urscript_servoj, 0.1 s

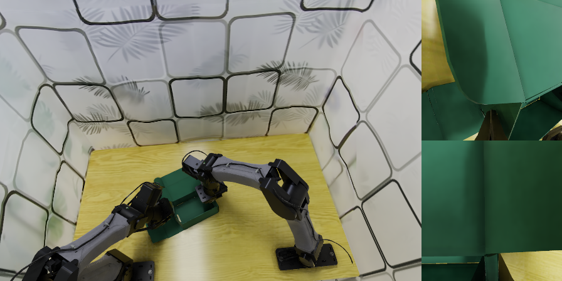R joints 52 118 87 -59 1 30, 233 -7 39, -1 -1 -100, 37 -93 1, 8. L joints -33 64 25 -22 14 -61, 187 148 43, 26 -44 -86, 33 -79 51, 0. Camera -138 15 976, 56 -4 -83, -9 -100 -2
servoj([0.9083, 2.0552, 1.5212, -1.0346, 0.0120, 0.5232]) # right
rq_move(232) # right
servoj([-0.5788, 1.1106, 0.4339, -0.3902, 0.2394, -1.0563]) # left
rq_move(255) # left

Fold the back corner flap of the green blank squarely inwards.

rq_move(246) # right
servoj([-0.5807, 1.1090, 0.4357, -0.3639, 0.2249, -1.0729]) # left
